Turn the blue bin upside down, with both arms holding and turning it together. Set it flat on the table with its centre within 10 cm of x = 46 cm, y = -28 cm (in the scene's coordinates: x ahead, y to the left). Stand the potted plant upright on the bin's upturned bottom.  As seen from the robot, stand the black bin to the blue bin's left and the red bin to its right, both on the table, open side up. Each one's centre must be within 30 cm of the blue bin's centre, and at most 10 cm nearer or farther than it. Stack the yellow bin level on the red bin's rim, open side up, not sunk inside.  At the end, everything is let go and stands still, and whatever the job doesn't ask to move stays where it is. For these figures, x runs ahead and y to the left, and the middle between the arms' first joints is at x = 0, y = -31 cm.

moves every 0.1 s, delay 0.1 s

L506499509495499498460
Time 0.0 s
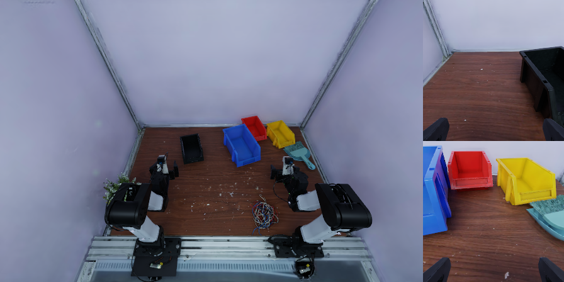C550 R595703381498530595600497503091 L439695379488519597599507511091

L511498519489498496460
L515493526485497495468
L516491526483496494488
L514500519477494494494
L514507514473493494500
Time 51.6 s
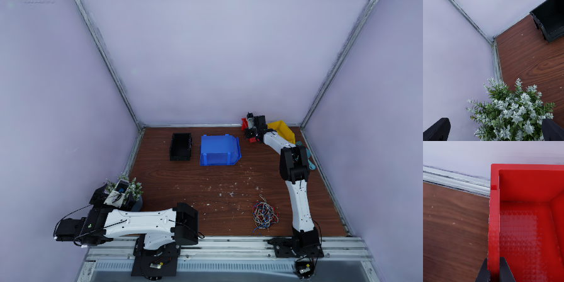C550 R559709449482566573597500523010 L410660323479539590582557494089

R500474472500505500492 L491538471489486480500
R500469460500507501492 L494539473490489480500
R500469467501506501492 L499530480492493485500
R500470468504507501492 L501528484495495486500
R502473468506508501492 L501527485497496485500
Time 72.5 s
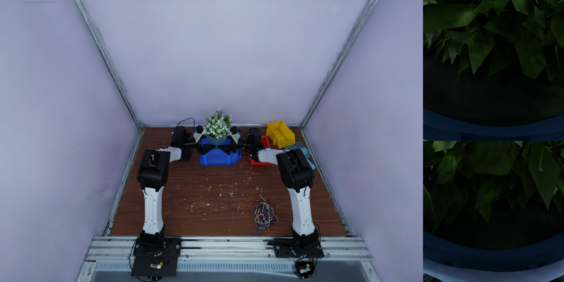C550 R510687412406513532533504594088 L501684408595513529529500404089

L499500502
L499500502
L498501501
L498501501
L498501501
L498500501
L498501501
L499500501
L499501501
L499500501
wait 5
R499500499500500500514 L499500501500500500514
hold
hold
L500496499503502499500
L500493498504502499500
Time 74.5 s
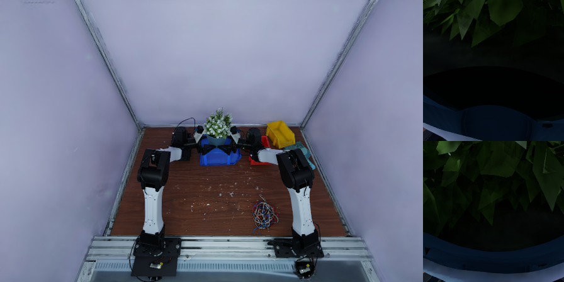C550 R510687412406513532533504594090 L501686409594515531532496405091

L500493499504502499500
R513495496 L487489497504501499500
R525490493 L475485496504500499500
R537486494500502499500 L464480496504498499500
R543478499500504498500 L454475497503495499500
R540479503500505498500 L459471495504496499500
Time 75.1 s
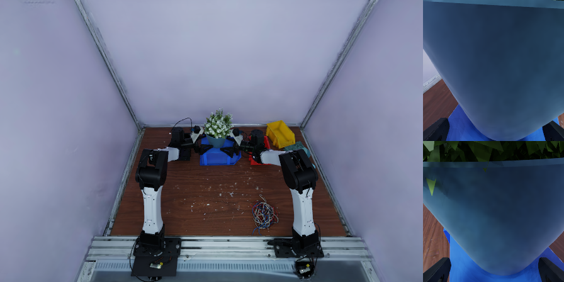C550 R515688409407515532534506594090 L495686410593515534535496406091

R538487506498506496500 L463467494504496499500
R537496507495507495500 L465469494503496500500
R540502509492509494500 L461471494502495500500
R532501508494508495500 L471477493502497500500
R535501511494510494500 L484482491
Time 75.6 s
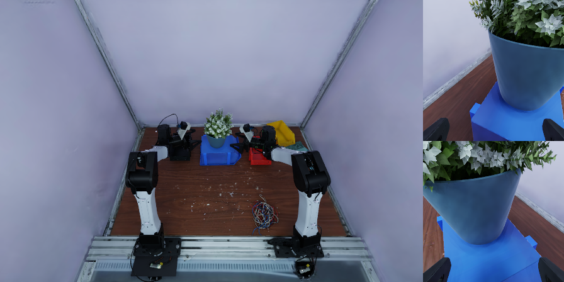C550 R529684412411521540542508590090 L478679413588515544545498411091

R538502513493512492500 L497487489
R541502515492513492500 L502489488501503499500
R547499519493516491500 L502488489502503499500
R549495520493516490500 L502488489502503499500
R544493518494515491500 L502487491503503499500
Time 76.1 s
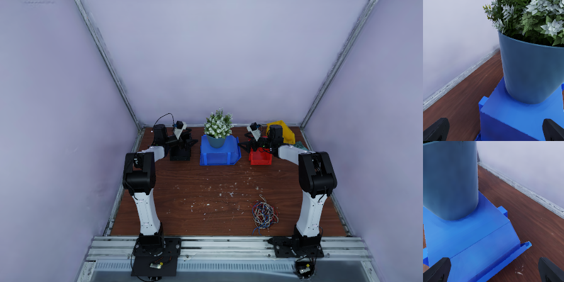C550 R543689415419533549555514582090 L475678412588515546547497412091

R546494518494515490500 L502489494502502500500
R548496516493515490500 L501495497
R546497515493514490500
R549497514493515490500 L500503500
R550499513492515489500 L500503500
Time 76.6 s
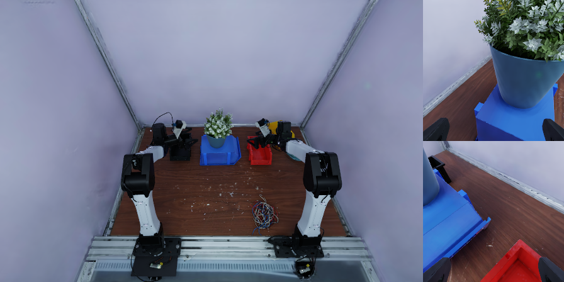C550 R559690421433547558570514570090 L476674410589513544545499410091

R548501512492515490500 L500503501
R550502512492515489500 L499502501
R552506511491515489500 L499502501
R549508510490514489500
R551513509489515489500
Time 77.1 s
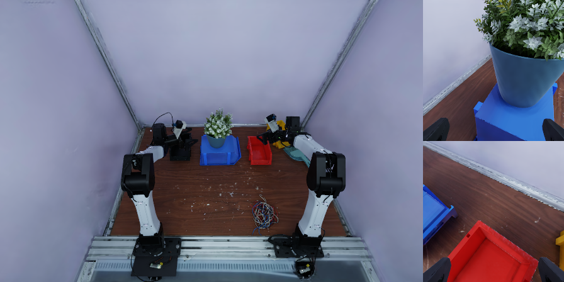C550 R576689425450558564582510556090 L476675410589514544544499410091

R550519508488515490500
R549521506488514490500
R537517504490511493500
R533516503491509493500
R529514502493508494500
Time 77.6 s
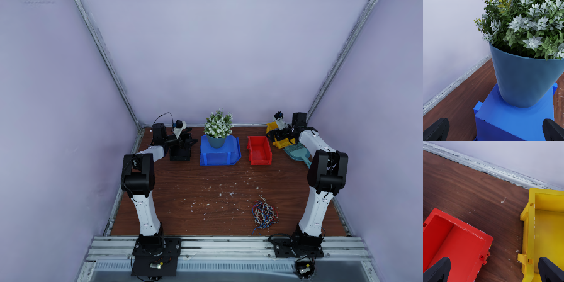C550 R591692428466569564591506541090 L476675410589514544544499410091

R529513504493507495500
R528513503494507495500
R525511503495506496500
R521510502495505496500
R520509503496505497500
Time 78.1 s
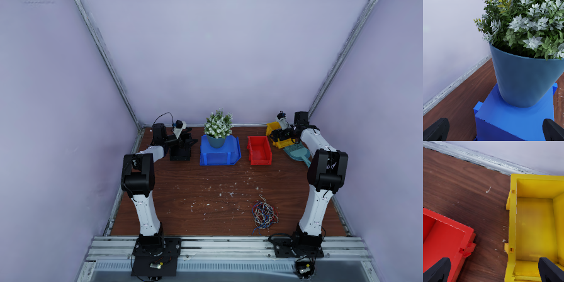C550 R598695428474574562594503535090 L476675410589514544544499410091

R520508504496505497500
R520509503496505497500
R519508503497504498500
R516507502497503498500
R513507501498502499500
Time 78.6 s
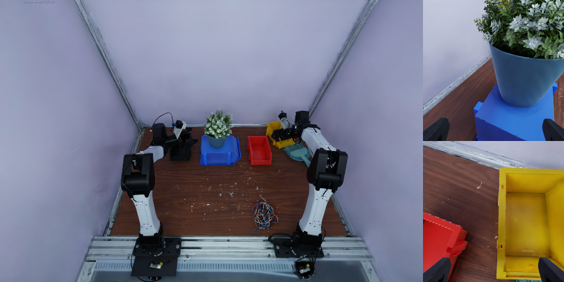C550 R601696429478577561595502532090 L476675410589514544544499410091

R511506502498502499500
R510505502
R510505502
R510505502
R509505502
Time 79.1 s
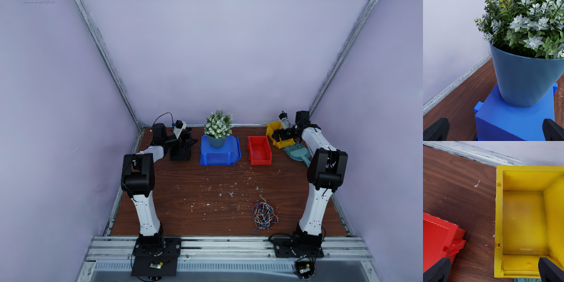C550 R602697429479577560595502531090 L475675410589514544545499411091

R506503500
hold
hold
R499498501
hold
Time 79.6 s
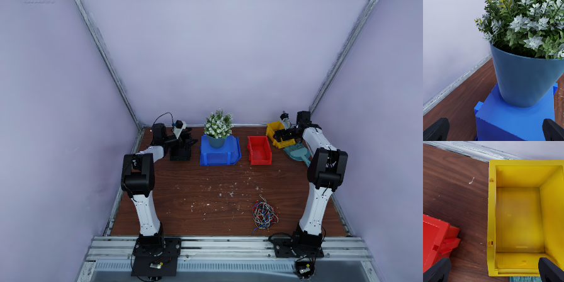C550 R605698429480578559596501530090 L475675410589514544545499411091

hold
hold
hold
R496509507500500500460
R493517513500500500460
R494517513500501500468
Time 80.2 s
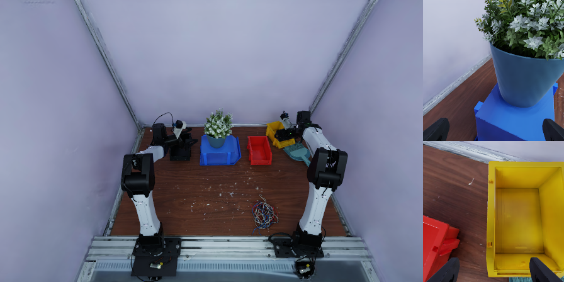C550 R605698430481578559596501530062 L475675410589514544545499411091

R493518513501501500489
R491512514502501500494
R491508517503501500500
R493505515503501501500
R495504512503501501500
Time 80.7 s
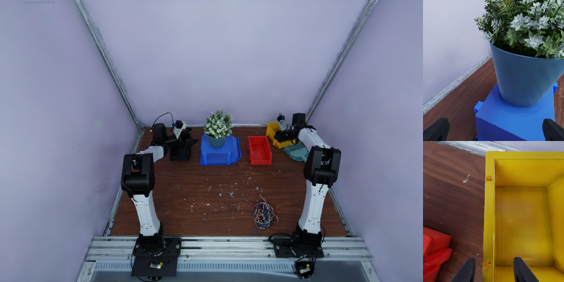C550 R604706433481579558596501530041 L475675410589514544545499411091

R495503510
R495503511
R494504512
R494505511
R493505511
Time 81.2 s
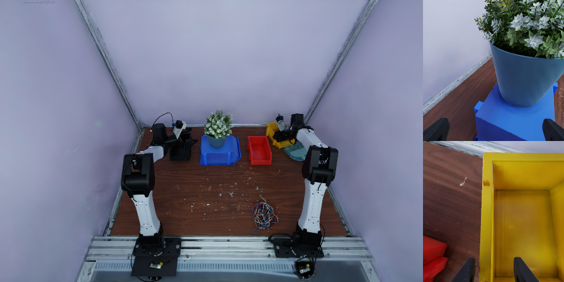C550 R603709436481579558596501529041 L475675410589514544545499411091

R494502509
R495500507
R496498505
R496498505
R496498505
R496498505
